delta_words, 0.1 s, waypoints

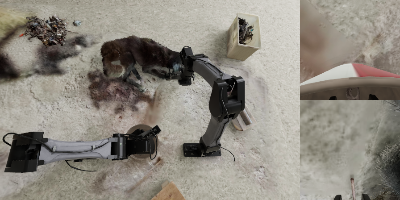R 223 778 406, 0 100 9, 1 -9 100, 23. L 16 736 68, 43 85 29, 55 1 -83, 36. Camera 818, 4 94 34, 100 -4 0

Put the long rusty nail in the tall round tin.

R down 20 tipaway 1 tipleft 1 close 1 L right 0 ccw 1 open 1
